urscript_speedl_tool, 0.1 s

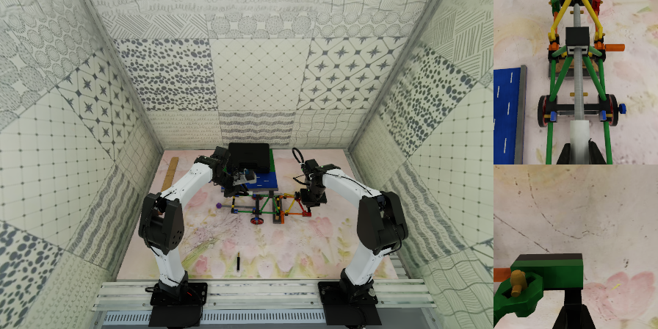R 272 797 425, 1 100 2, 100 0 -5, 10. L -10 706 439, 70 71 -4, -5 -1 -100, 15. Camera 877, -1 77 64, 100 1 0

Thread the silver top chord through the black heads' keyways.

speedl(in_tool([0.000, 0.000, 0.000, 0.00, 0.00, 0.00]), a=5) # right
rq_move(255) # right
speedl(in_tool([0.022, -0.001, 0.020, 0.00, 0.00, 0.00]), a=5) # left
rq_move(255) # left
